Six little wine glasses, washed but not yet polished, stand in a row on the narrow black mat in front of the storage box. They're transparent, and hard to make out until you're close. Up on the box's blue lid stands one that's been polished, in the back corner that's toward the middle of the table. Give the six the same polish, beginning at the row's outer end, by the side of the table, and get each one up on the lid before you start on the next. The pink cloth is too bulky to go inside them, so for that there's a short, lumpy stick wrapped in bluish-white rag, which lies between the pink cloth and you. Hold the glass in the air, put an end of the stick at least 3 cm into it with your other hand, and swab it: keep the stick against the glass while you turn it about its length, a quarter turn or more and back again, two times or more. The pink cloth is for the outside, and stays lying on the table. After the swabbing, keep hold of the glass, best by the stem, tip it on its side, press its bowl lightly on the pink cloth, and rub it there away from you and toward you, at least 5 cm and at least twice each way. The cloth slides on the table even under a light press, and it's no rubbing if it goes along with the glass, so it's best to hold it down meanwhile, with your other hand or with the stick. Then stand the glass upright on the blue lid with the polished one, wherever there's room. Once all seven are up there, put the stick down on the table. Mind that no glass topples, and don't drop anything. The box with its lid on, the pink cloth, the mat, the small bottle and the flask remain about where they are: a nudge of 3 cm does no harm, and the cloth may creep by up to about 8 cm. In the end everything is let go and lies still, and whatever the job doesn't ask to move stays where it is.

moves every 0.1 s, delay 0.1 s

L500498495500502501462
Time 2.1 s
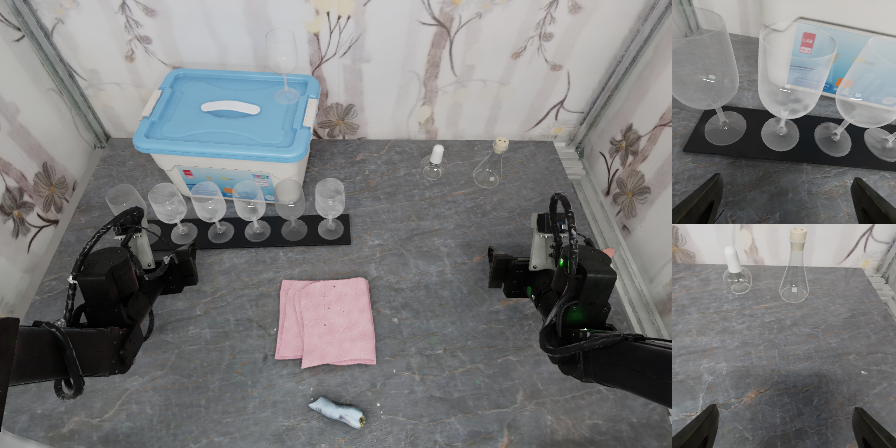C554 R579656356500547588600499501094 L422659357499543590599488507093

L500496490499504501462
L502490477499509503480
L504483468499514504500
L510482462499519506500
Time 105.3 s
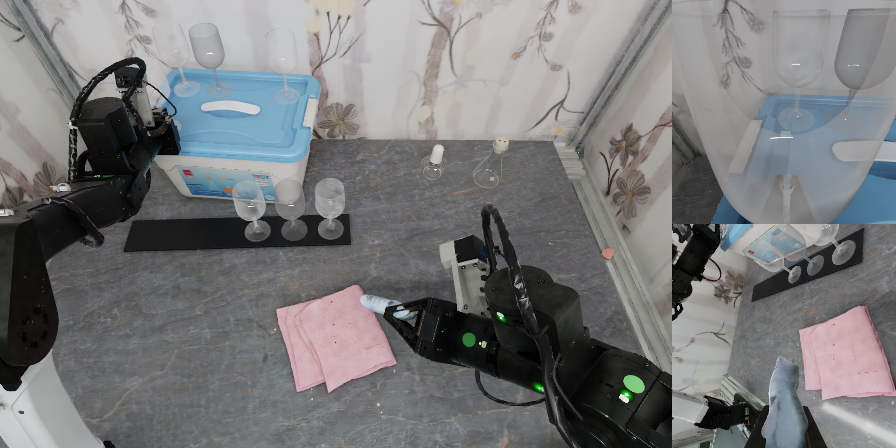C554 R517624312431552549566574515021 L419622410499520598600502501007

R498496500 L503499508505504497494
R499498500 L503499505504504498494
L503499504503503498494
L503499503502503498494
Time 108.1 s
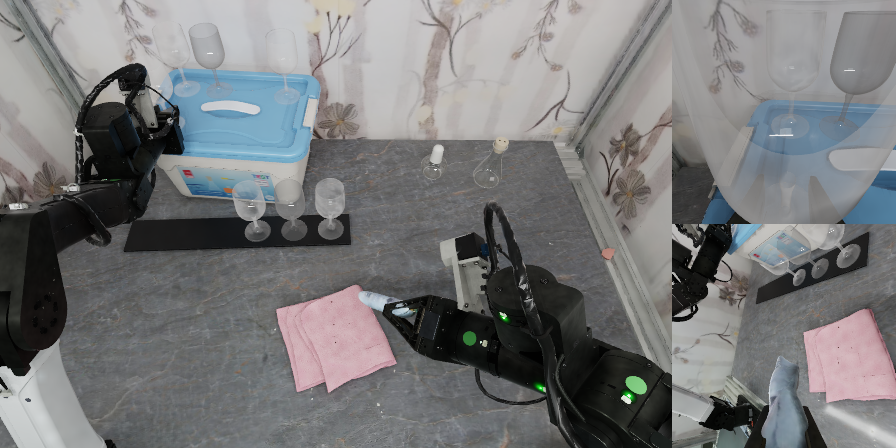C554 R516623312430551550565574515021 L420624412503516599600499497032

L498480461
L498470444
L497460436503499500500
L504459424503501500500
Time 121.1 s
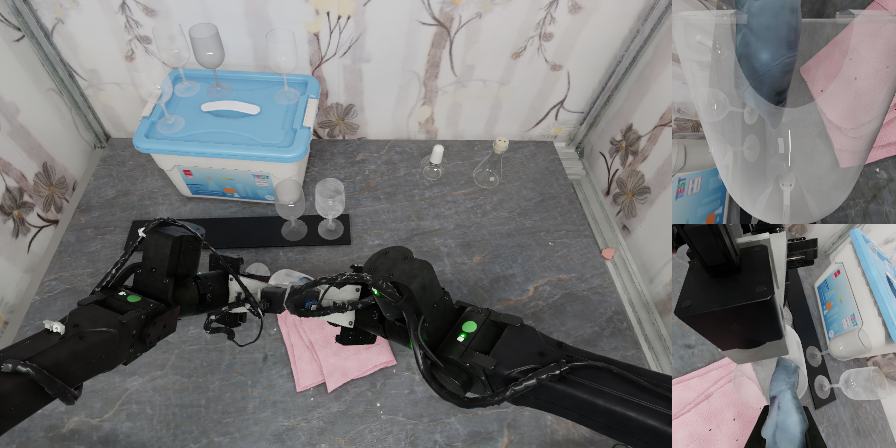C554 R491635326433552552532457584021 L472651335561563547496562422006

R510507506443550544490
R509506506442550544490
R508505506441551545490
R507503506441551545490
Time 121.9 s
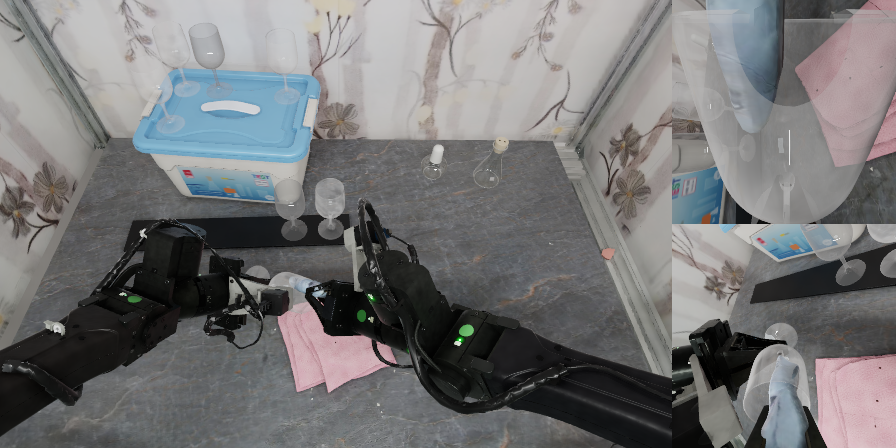C554 R490635324431553550568570520021 L472652334561564546495561421006

R513507511526488477490 L500498502
R515507512542475464490 L500498502
R517508514551468456490 L500498502
R518508515556465453490 L500498502
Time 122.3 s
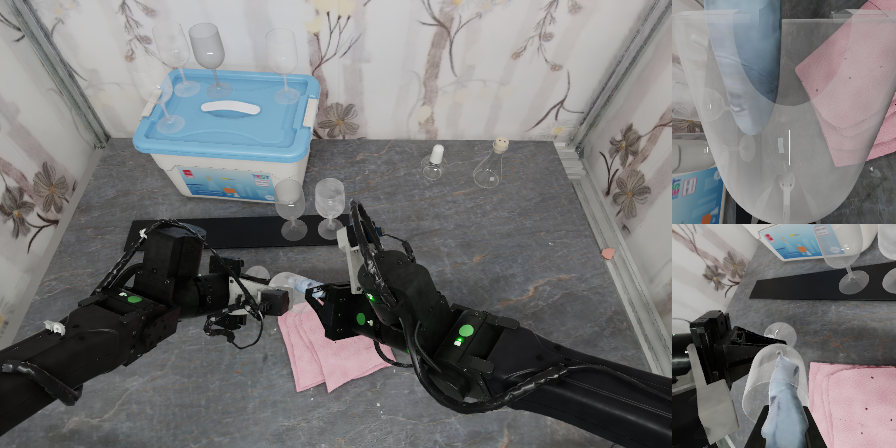C554 R490636324432553550573545551021 L472652334561564546495561421006

R519507517558464451490
R518505518559463450490
R518504518560463450490
R517502519560462450490
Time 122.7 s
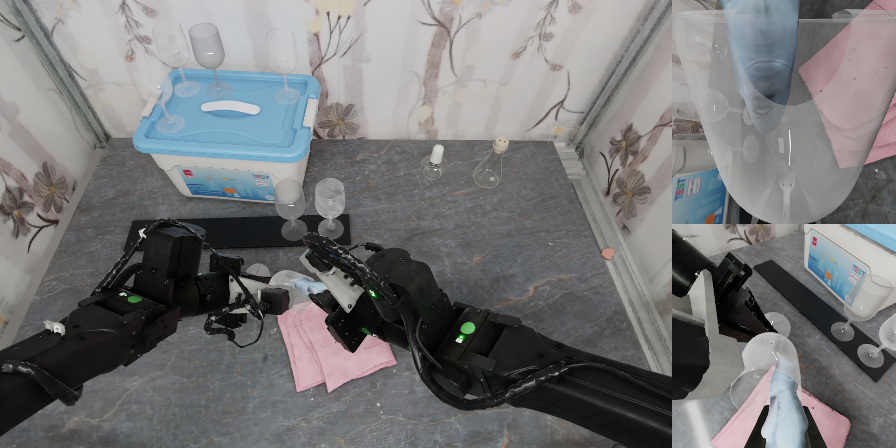C554 R491636325433554551549479585021 L472651335562563547495563422006

R516499520561462450490
R515499518545475463490
R514499518529487476490
R514501515500509500490
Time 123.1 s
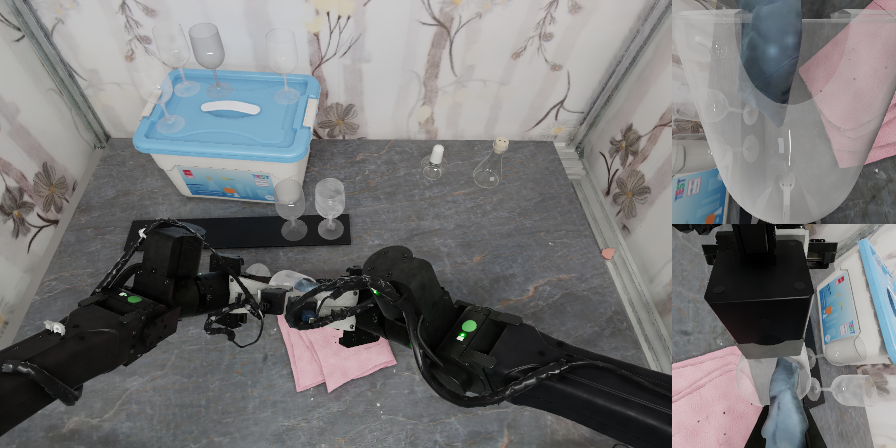C554 R491636325433553552503432573021 L472651335562563547495563422006

R513503513478526518490
R512504511461539532490
R512505509451546539490
R511506507446549542490
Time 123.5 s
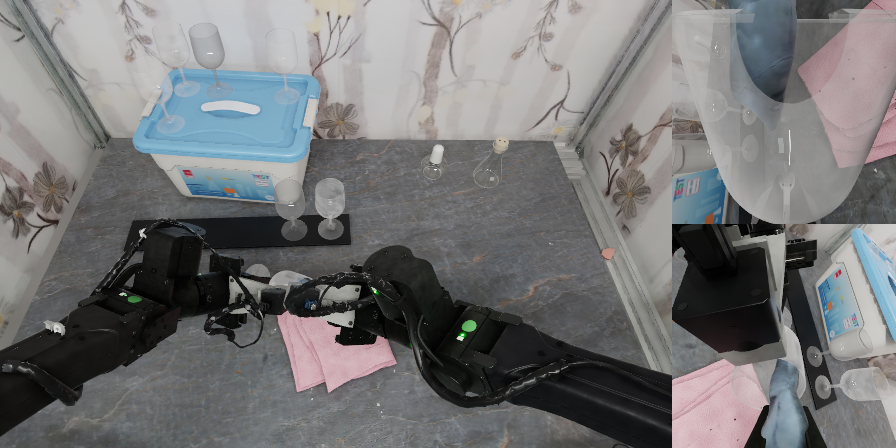C554 R491636325433553552526451583021 L472651335561563547495562422006

R510506507444550544490
R509506507442551544490
R509504506442551545490
R508503507442551545490
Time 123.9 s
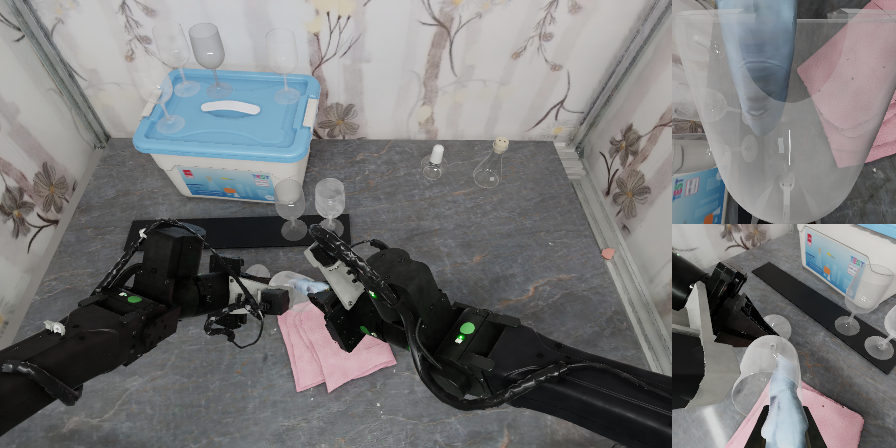C554 R490636325432553550569524568021 L472652334561564547495562421006

R507501507442551545490
R500501495457535532490 L501498501
R492502483473519519490 L501498502
R495502486487510509490 L501497503
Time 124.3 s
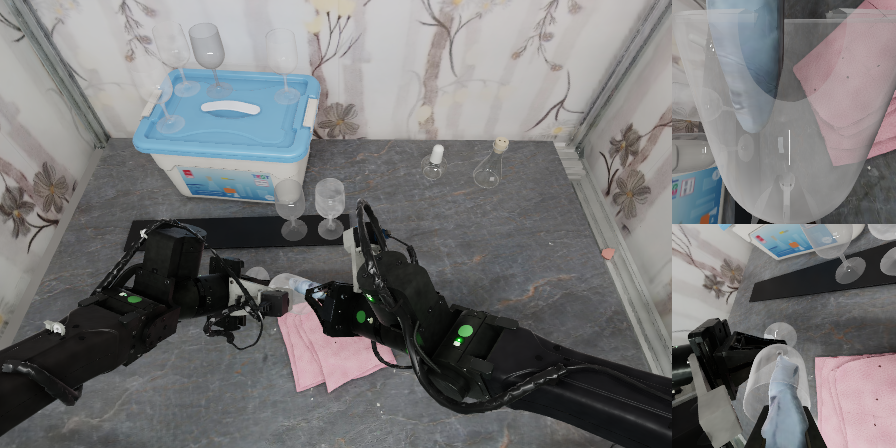C554 R489636323432553550569569520021 L472652334561565545494561421006

R498502491493505504490 L501497504
R504502499496504502490 L500497504
R505502501498503501490 L500497504
R504502500 L500497504
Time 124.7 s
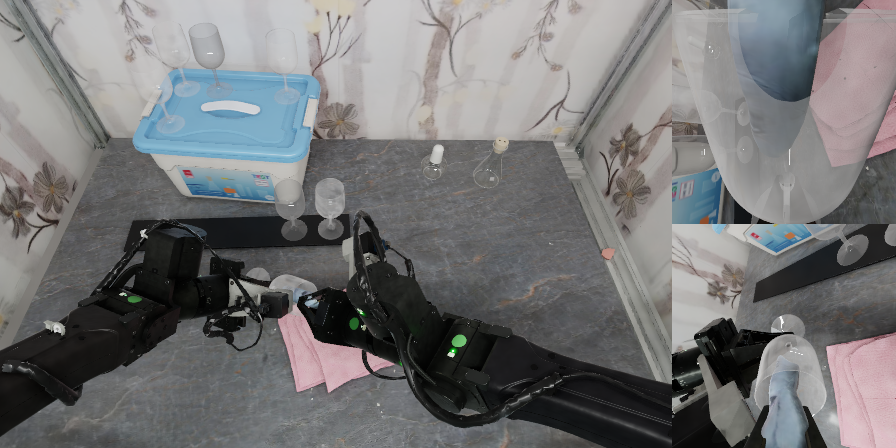C554 R488636320431553549567573515021 L472652333562565545494561421006

R505502500 L500497504
R504502500 L500497503
R504502499 L500498502
R503502499
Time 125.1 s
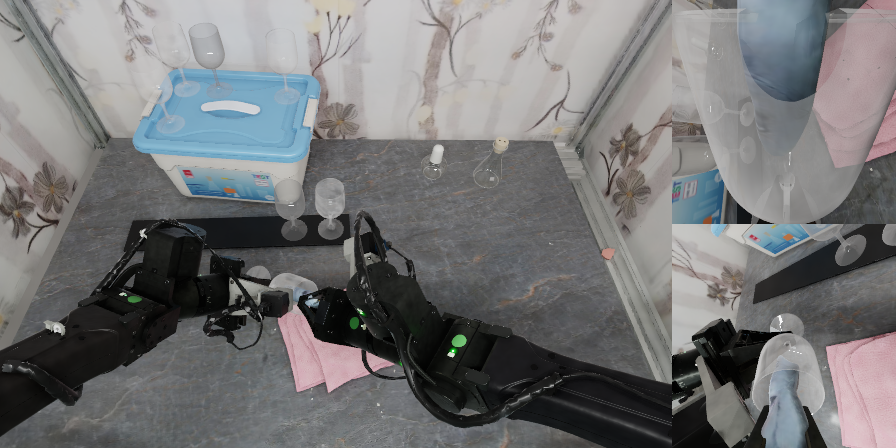C554 R488636321431553549567573514021 L472651334562564546494562422006

R503502499
hold
hold
hold
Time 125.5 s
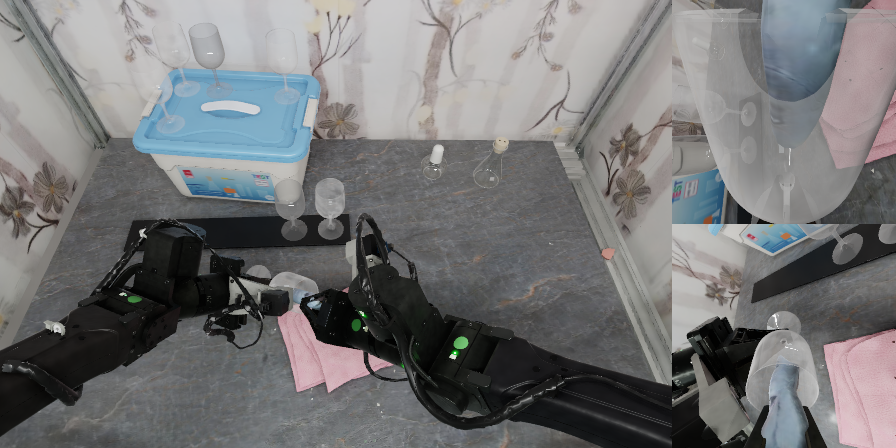C554 R489637320432554549567573513021 L473651334562564546495562422006

hold
R506496495501499502490
R511492491503499503490
R526483480505499507490
R535474473508499511490
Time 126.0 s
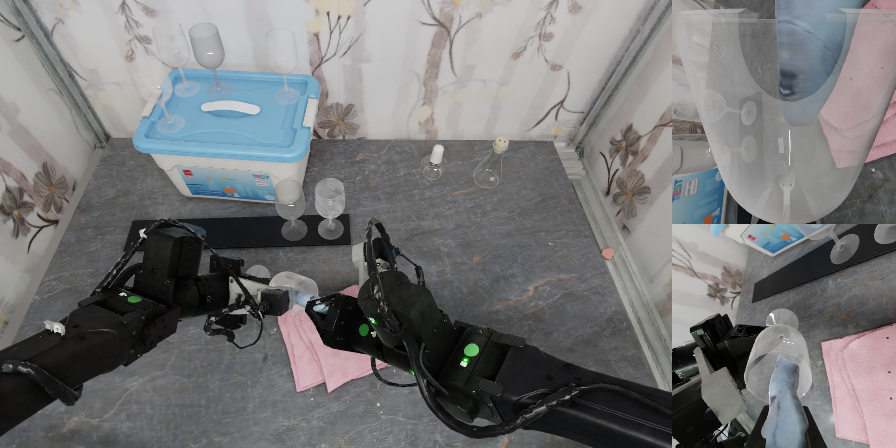C554 R492636318431552550566574514021 L472651334562564546495562422006

R540476475504499509490 L500501497501498502495
R538481483499498504490 L501503494503496504495
R526499499489498494490 L503506488506494507495
R520521507479496483490 L502511484507492509495
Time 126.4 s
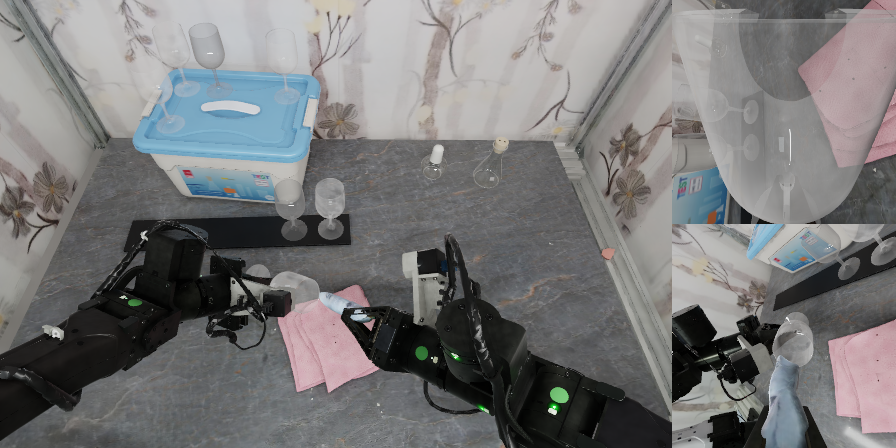C554 R506625312427540555557580518021 L473651333559564550495564424006

R511532513473494477490 L500513485509489511495
R509532513470492475490 L498512488510487511495
R509531511469492476490 L497511491511486511495
R511532509468492475490 L495510492512485511495
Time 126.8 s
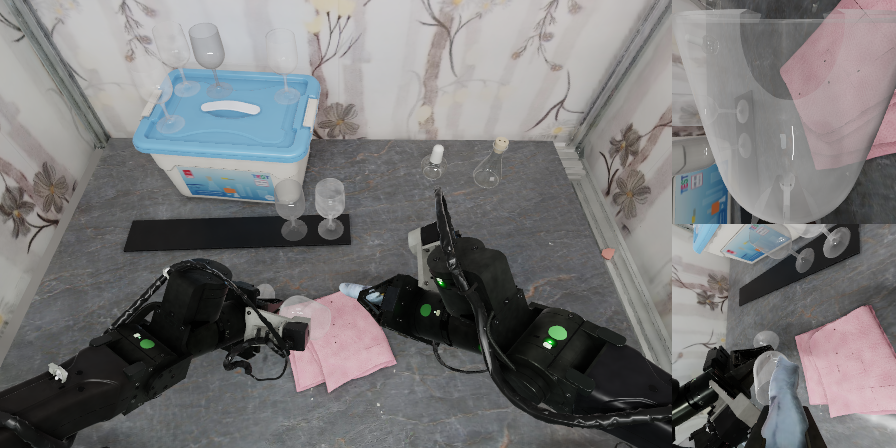C554 R509631321437564544571570500021 L476655326550565556491569428006

R513533507467492475490 L494510493512484511495
R515533506467492475490 L494509493513484511495
R516539504467493476490 L493509494513483511495
R517545502467493477490 L493511494513483511495
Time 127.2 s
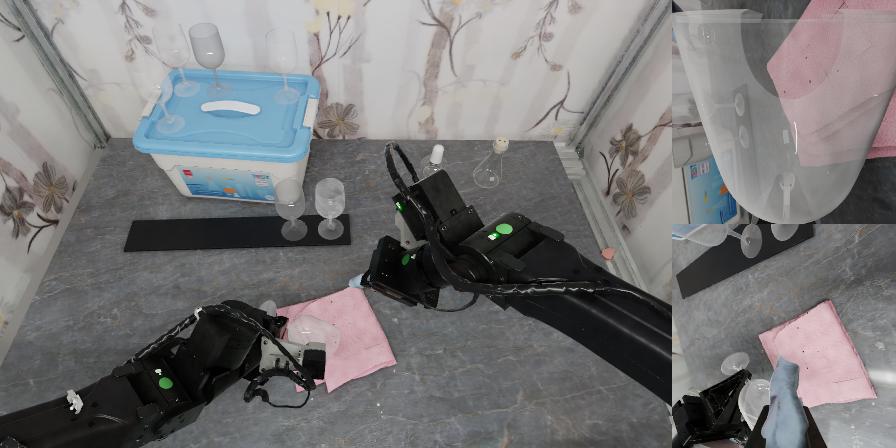C554 R512640331455588519586548483021 L478658320537563568488576436006

R515543494473494482490 L491514493513483511495
R513538488480495488490 L490514493513483511495
R509536485483496491490 L489511495512484509495
R504539490484497492490 L490507498511486508495
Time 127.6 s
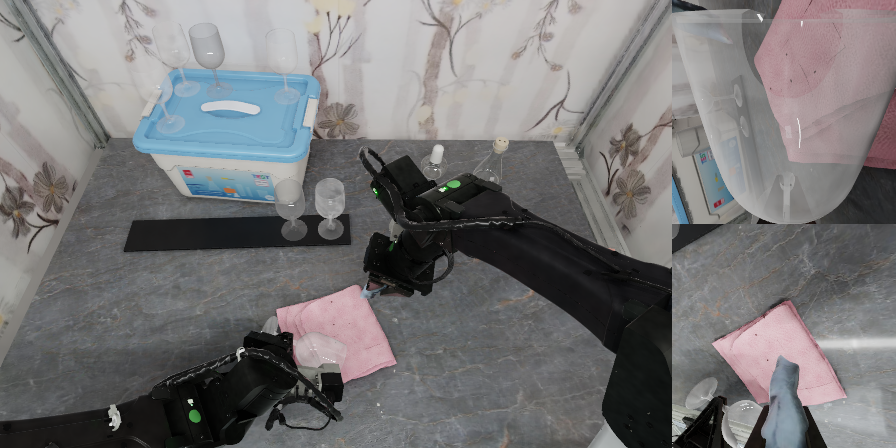C554 R515652333468595501592531478021 L479664315523560577484580443006

R501547494483497492490 L489512502507489509495
R498546497484498493490 L490519504503491510495
R498527498489498496490 L493523505501494511495
R500518496491498497490 L497522505500496511495
